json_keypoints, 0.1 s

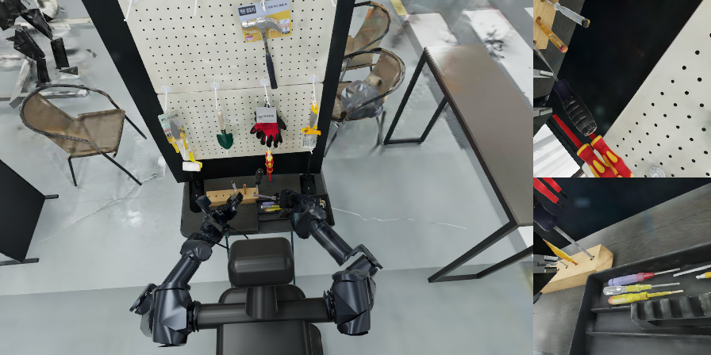R 556 -76 175, 50 51 -71, -86 20 -47, 4. L 544 94 230, 85 -48 -21, -24 -72 66, 29. Camera -159 -25 1448, 55 -1 -84, -6 -100 -3
{"right": {"points": [495.9, -136.7, 259.8, 566.1, -78.5, 180.9, 545.1, -73.6, 169.5]}, "left": {"points": [442.0, 150.7, 255.6, 538.7, 76.1, 246.4, 550.3, 111.0, 214.3]}}

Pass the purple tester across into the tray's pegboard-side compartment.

{"right": {"points": [509.1, -154.5, 252.0, 574.7, -105.4, 163.8, 557.1, -102.5, 154.6]}, "left": {"points": [460.8, 155.8, 246.8, 556.6, 81.5, 228.6, 568.4, 120.5, 199.9]}}
